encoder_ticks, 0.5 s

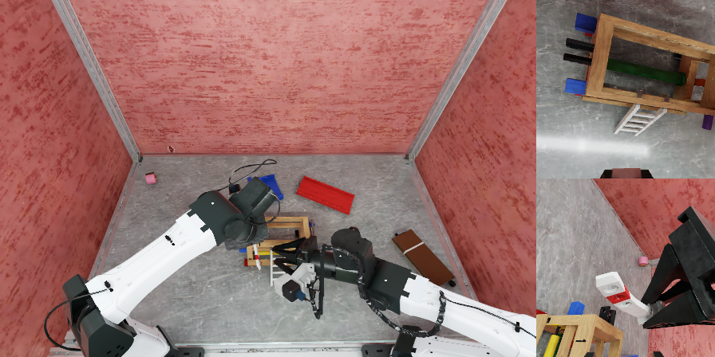R joints 53 62 41 1 -14 -71, 187 16 247, 34 88 -33, 48 14 86, 32. L joints -47 85 87 -69 -9 -59, 249 79 235, 36 -17 -92, 20 -95 26, 15. Camera -101 51 885, 63 -2 -77, -1 -100 1
2655,2751,2514,2063,1884,1235,32,1517,3020,3041,1263,1950,1373,15

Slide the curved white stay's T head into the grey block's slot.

2599,2751,2566,1979,1703,1042,32,1501,2982,3020,1252,1958,1353,0
